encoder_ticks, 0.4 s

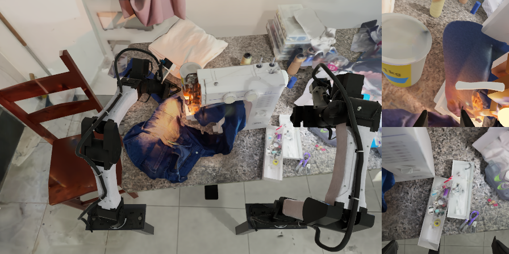R joints -14 78 98 -85 -6 -12, 273 -359 297, 45 -1 -89, 0 -100 1, 92. L joints -12 120 99 -28 44 14, 497 84 172, 33 -78 -53, -76 -55 33, 30. Camera -106 20 966, 46 0 -89, -1 -100 -1
1886,2930,3166,1083,1985,1909,92,1910,3410,3179,1734,2551,2206,30

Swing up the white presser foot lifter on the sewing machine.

1886,2930,3166,1083,1985,1909,92,1904,3403,3134,1742,2635,2236,30
